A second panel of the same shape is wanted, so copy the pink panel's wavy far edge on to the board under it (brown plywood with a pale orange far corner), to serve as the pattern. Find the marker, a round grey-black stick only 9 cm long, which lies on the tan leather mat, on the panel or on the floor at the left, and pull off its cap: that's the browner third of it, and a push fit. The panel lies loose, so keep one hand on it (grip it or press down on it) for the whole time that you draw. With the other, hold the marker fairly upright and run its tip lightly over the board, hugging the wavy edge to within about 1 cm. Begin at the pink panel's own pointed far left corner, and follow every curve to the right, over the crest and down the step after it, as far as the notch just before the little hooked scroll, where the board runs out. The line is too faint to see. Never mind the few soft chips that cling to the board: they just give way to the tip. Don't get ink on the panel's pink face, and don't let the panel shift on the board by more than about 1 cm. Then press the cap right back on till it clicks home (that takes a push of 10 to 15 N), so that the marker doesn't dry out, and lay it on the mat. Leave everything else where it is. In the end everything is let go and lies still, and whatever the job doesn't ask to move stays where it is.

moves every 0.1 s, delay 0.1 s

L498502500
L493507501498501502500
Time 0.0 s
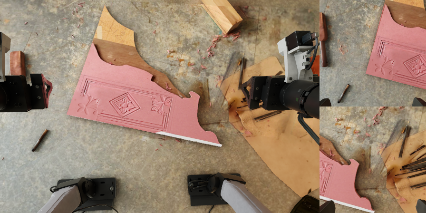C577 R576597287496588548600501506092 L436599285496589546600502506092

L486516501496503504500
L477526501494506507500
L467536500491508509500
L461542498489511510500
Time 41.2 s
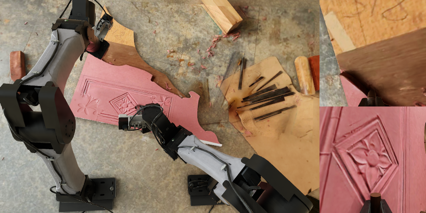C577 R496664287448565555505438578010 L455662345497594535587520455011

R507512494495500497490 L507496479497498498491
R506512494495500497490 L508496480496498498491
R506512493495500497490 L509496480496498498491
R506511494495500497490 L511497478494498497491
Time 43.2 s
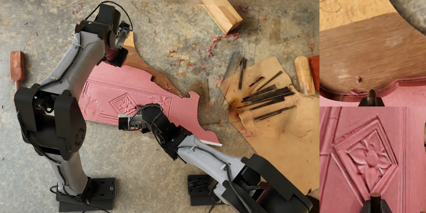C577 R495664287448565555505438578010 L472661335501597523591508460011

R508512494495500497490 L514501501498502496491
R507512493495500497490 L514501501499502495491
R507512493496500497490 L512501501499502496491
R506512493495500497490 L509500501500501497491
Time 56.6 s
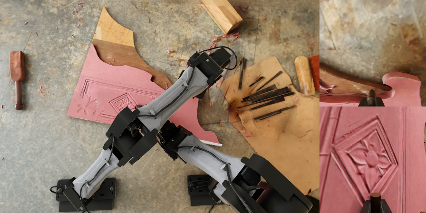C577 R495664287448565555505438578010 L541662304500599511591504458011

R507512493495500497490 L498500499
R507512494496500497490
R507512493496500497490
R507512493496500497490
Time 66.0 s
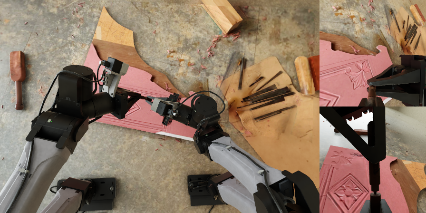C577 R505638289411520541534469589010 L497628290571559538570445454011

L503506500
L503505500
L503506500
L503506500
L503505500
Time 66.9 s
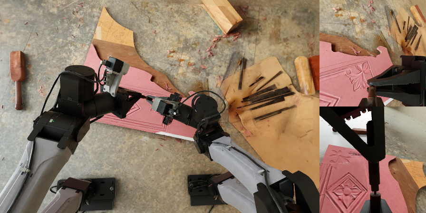C577 R506638290412520542535469588010 L497629290571559539570445454011

R498498499 L501504498
R498497499 L501503498
R498497499 L501503498
R498497499 L500503498
R498497499 L500502498
R498497499 L500502498
R498497499 L500502498
R498497499 L500502498
R499497499 L500502498
R499497499 L500502498
R499497500 L500502498
R495486499506497503490 L502510493496501500491
R492474498511495505490 L504518488492502501491
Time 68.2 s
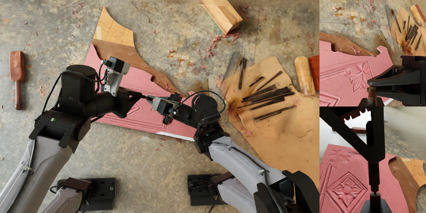C577 R506639290412521542535470589010 L498629290571559538570445455011

R489463497515493507490 L504524484489503502491
R488455497519493509490 L503527481487503503491
R487445496523491510490 L501530477484503503491
R485436494527490511490 L501534472482503504491
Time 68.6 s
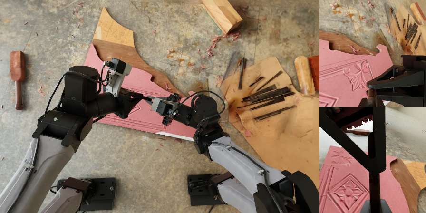C577 R505638289411520541534470589010 L498630290572559537569444454011

R485436494527490511490 L502532473483503504491
R485437494527490511490 L502531473484503503491
R485437494526490511490 L501531473484503504491
R485437494527490511490 L501531473483503504491
R485436493527489511490 L501530473483503504491
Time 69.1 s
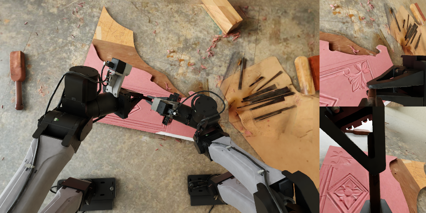C577 R505638289411520541535470589010 L499630290572559537569444454011

R485437493527489511490 L501530473483503504491
R487448496522492509490 L501524478486503503491
R490459498517494508490 L501519483489502502491
R490459498517494508490 L501519483489502502491
R492467499514495506490 L500514486492501502491
R494474500511496505490 L500512490493501501491
R495479500509497504490 L500510492494501501491
R496481501508497504490 L500510492494501501491
R497485501507498503490 L500508493495500501491
R498488501506499502490 L499506494496500501491
R499491501504499502490 L499505495497500501491
R499494501503499501490 L499503497
R500496501502500501490 L499502498498500500491
R501499501501501500490 L499500499499499500491
R501500501
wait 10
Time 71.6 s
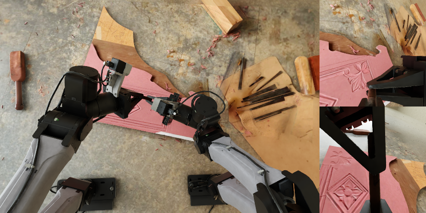C577 R505638289411520542535470589011 L499630290572559537569444454011

hold
hold
hold
L499500499500500501532
L499500499500500501532
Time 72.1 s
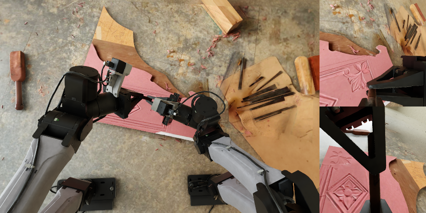C577 R505637289411518542535469588011 L499631290572559537569444454017

R501502501 L498500500500500500524
R503512500495500497490 L498493506503499499500
R503516499493500496490 L499490509505499499500
R503516499493500496490 L500490508505499499500
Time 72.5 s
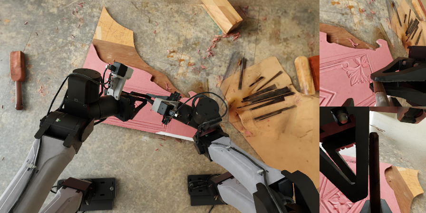C577 R504634290411513543536465587011 L499633287572561534569443456041

R504518498493500496490 L490479508505500499500
R505519498494500497490 L481468508505500499500
R506518498495500497490 L476461507505500499500
R512519498495500497490 L475457501504502499500
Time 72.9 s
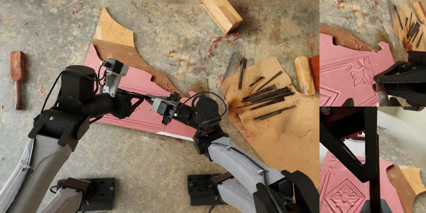C577 R505635290411515542536467588011 L494628291570561538571444458041

R517518498496500498490 L476459493502504499500
R519519496496500498490 L476462491501505499500
R528518492495499497490 L484474491501505499500
R536516487495499497490 L495487489500506499500
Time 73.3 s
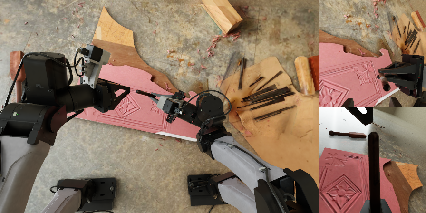C577 R510636291411516543537468587011 L486616292569560541572445457041

R533513486495499497490 L502496489499506499500
R533511482492501496490 L502495492500504499500
R534513479488502495490 L502494495501504498500
R542517479484505495490 L502493497502503498500
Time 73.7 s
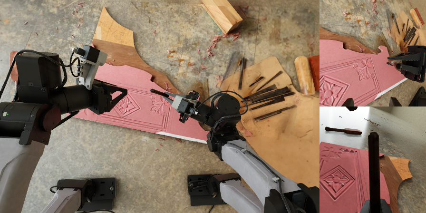C577 R522634292414517548541466585011 L486617290570561537571444457041

R532521480483504496490 L502493498502503498500
R529524479481503496490 L500493499
R531521479480504496490 L500495500
R540513481482506496490 L499498501
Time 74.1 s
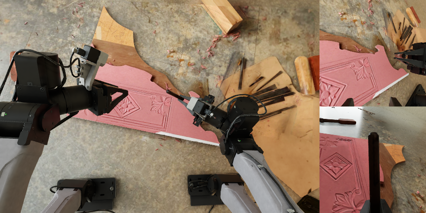C577 R535637289420527553547473584011 L486615289572559536569444454041

R530509482485504497490 L500500500
R527512479484503498490
R528514476482503499490
R536510476482505499490
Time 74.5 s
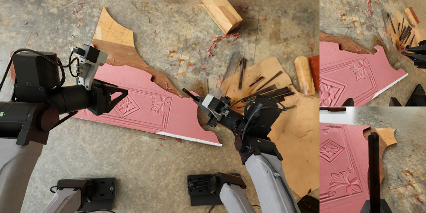C577 R548637289427536558554477581011 L486615289572559536569444454041

R525508478485503500490
R521511475484502501490
R522513473483503502490
R532510475482505501490
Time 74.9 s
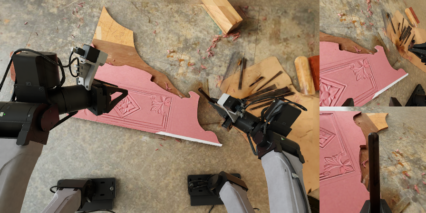C577 R560637287435545561560481578010 L486615289572559536569444454041

R523508478485504502490
R521509476484503502490
R522510474483504502490
R531509474482507501490
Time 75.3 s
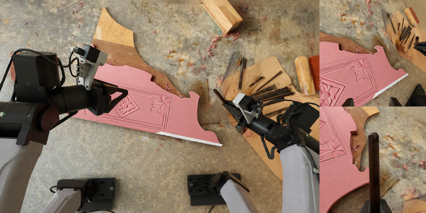C577 R573637286442553562565484574010 L486615289572559536569444454041

R520508477485505502490
R518509476484504503490
R521509475484505504490
R530509475483508503490
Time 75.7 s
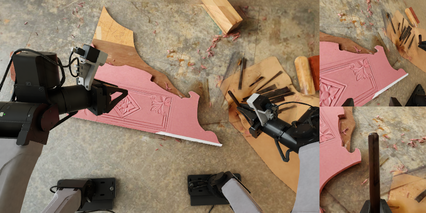C577 R585638283451561562571487569010 L486615289572559536569444454041

R519508477485505504490
R516508476485505505490
R519509475484506505490
R527509474483508505490
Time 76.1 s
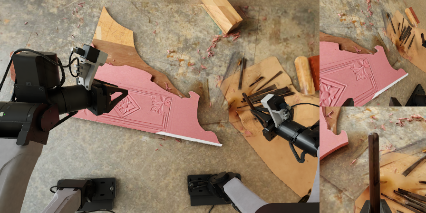C577 R597639280460569561577489563010 L486615289572559536569444454041

R517508477485506505490
R515510477485506506490
R516511475485507506490
R524513473484509506490
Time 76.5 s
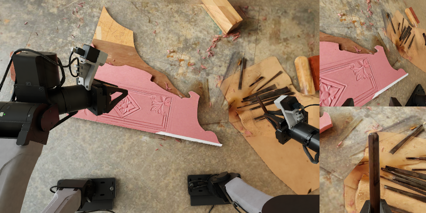C577 R609641277469576558582490557010 L486615289572559536569444454041

R516511476486507506490
R514513475485507507490
R516514474485508507490
R523517472484510506490
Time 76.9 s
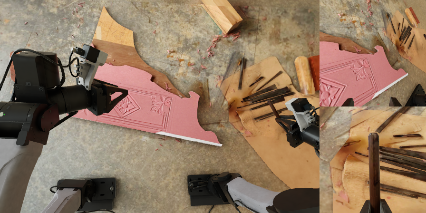C577 R621643274477582553586491551010 L486615289572559536569444454041

R514515474486509507490
R513517474487508507490
R515520473487509506490
R522524470487510505490
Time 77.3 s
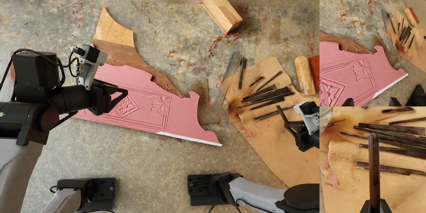C577 R630647269484587547590493544010 L486615289572559536569444454041

R515521474489508506490
R512524474492505506490
R509527472494503507490
R509532469495501507490
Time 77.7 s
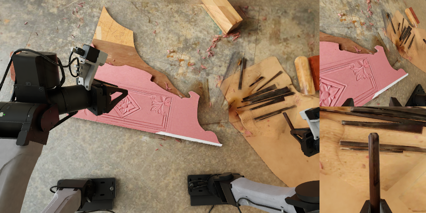C577 R639653263488590542593495537010 L486615289572559536569444454041

R505528473496499507490
R497525477497498506490
R491522481498497505490
R487522482498497506490
